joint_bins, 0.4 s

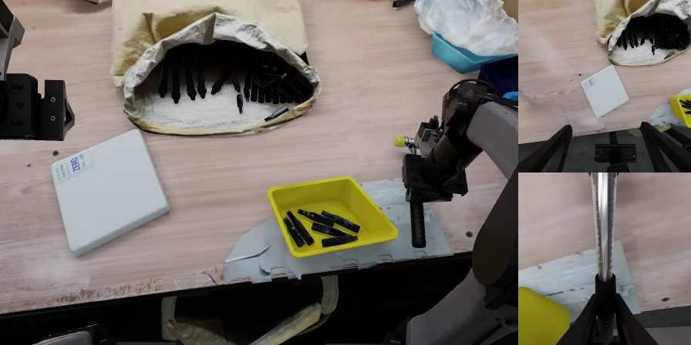R joints -16 103 69 -57 1 -9, 298 -313 40, -3 1 -100, -13 -99 -1, 24. L joints 13 77 99 -84 6 11, 278 283 301, 46 2 -89, 2 -100 -1, 92. Camera -8 0 698, 47 -2 -88, 0 -100 2

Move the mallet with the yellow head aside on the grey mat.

128 128 129 127 128 128 0 128 128 128 128 128 128 255
